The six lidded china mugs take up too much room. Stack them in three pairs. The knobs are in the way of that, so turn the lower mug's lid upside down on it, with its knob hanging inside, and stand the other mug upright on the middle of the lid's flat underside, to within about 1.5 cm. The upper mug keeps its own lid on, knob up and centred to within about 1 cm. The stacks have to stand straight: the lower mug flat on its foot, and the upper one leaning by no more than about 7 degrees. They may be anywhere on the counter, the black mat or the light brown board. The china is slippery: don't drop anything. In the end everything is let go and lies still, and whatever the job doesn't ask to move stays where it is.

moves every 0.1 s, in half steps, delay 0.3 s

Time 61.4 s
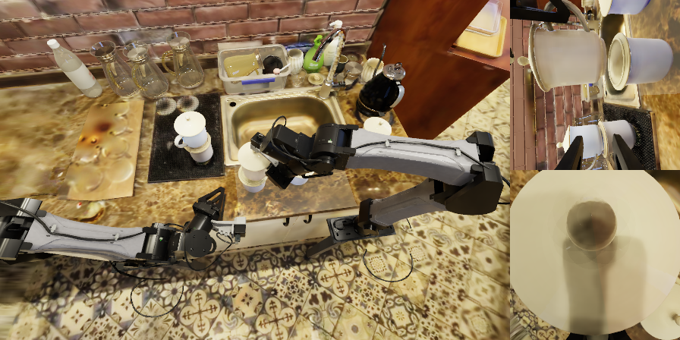C562 R511646321466590528561498579016 L474650308540522589494598479029

hold
hold
hold
hold
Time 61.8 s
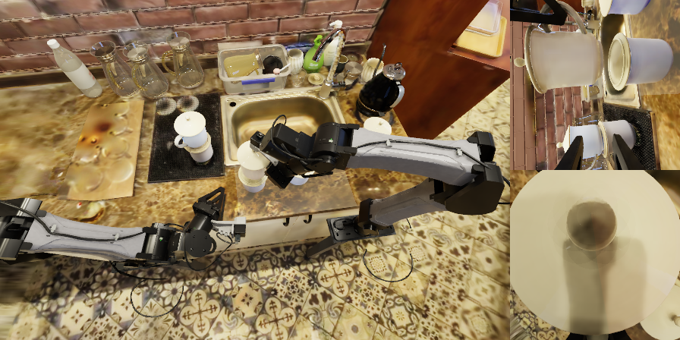C562 R510645322465589529561499579016 L474650308540522589494598479029

R491508505499500504490
R483514507499498508490
R482528511499500508490
R486544512
R497556506
R508560503495500495490
R508556501495500493490
R508552499495500495490
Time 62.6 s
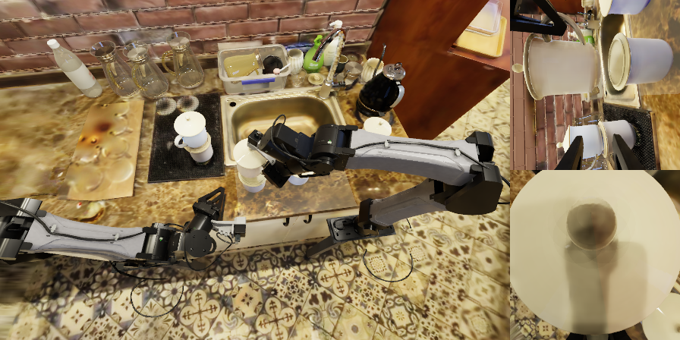C562 R507647323461587530561500579016 L474650308540522589494598479029

R508546499495500493490
R510542500493500493490
R510536500495500493490
R510536500495500493490
